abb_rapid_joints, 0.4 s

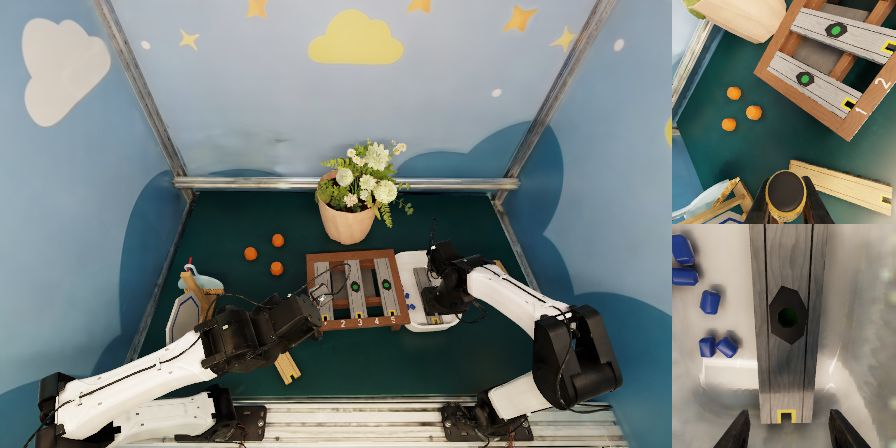R joints 17 87 54 -51 2 12, 263 -235 61, 12 -2 -99, 8 -100 3, 55. L joints -64 57 59 -61 -35 3, 185 145 226, 70 -13 -70, -62 -58 -52, 19. Camera -125 58 890, 64 -1 -77, 0 -100 2
T_ROB_R: MoveAbsJ [17.2,87.3,54.4,-50.6,2.5,11.8], vmax, fine, tool0;
T_ROB_R: g_MoveTo 55.1;
T_ROB_L: MoveAbsJ [-64.0,57.4,58.9,-60.7,-34.5,2.8], vmax, fine, tool0;
T_ROB_L: g_MoveTo 18.6;

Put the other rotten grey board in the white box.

T_ROB_R: MoveAbsJ [16.8,83.6,67.3,-66.3,0.7,11.3], vmax, fine, tool0;
T_ROB_R: g_MoveTo 56.0;
T_ROB_L: MoveAbsJ [-60.4,58.6,62.2,-68.3,-40.5,-11.8], vmax, fine, tool0;
T_ROB_L: g_MoveTo 0.2;
